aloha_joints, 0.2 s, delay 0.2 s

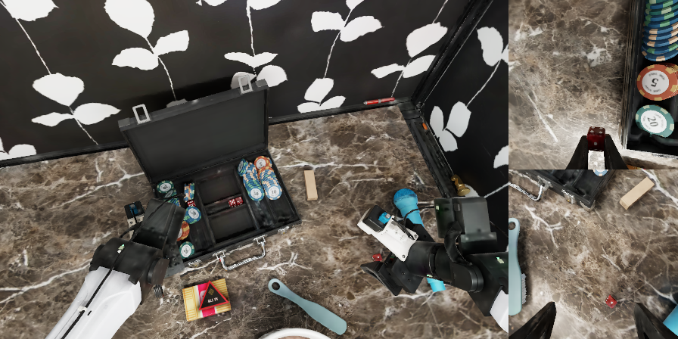R joints -6 86 57 -37 -23 -42, 340 -273 111, 41 35 -84, 64 -77 -1, 76. L joints -26 118 91 -50 -17 -36, 415 157 64, 30 18 -94, 23 -97 -11, 15. Camera 211 -9 766, 47 -9 -88, -19 -98 0
[-0.452, 2.068, 1.586, -0.879, -0.303, -0.632, 0.17, -0.104, 1.493, 0.987, -0.654, -0.404, -0.724, 0.83]

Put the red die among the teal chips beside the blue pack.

[-0.285, 1.788, 1.284, -0.720, -0.208, -0.423, 0.00, -0.104, 1.493, 0.987, -0.654, -0.404, -0.724, 0.82]
